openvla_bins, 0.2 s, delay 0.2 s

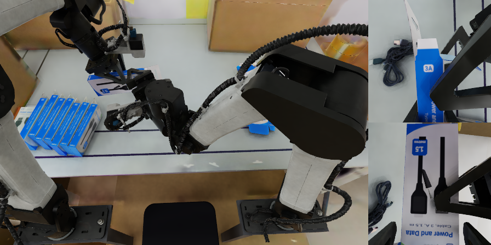R -131 -107 559, -56 -61 56, -15 -59 -79, 79. L -168 -124 557, 41 52 75, 4 81 -58, 22. Camera 554, 2 -55 -83

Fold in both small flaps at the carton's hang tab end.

132 128 128 130 133 136 201 128 128 128 128 128 129 52
